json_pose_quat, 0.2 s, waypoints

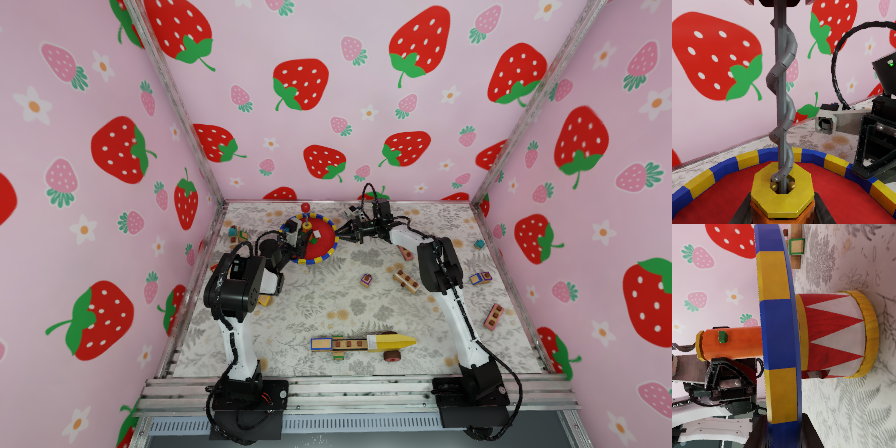R 497 56 95, -13 98 -14, 4 -14 -99, 18. L 476 170 149, 84 -55 -1, -55 -84 -3, 31. Camera -114 86 904, 63 -2 -78, -2 -100 2
{"right": {"position": [0.497, 0.056, 0.095], "rotation": [0.654, -0.754, -0.057, 0.037], "gripper": 0.018}, "left": {"position": [0.476, 0.170, 0.149], "rotation": [0.192, 0.679, -0.212, 0.677], "gripper": 0.031}}

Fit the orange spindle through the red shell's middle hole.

{"right": {"position": [0.497, 0.057, 0.095], "rotation": [0.650, -0.757, -0.052, 0.039], "gripper": 0.014}, "left": {"position": [0.477, 0.170, 0.145], "rotation": [0.074, 0.713, -0.078, 0.693], "gripper": 0.000}}
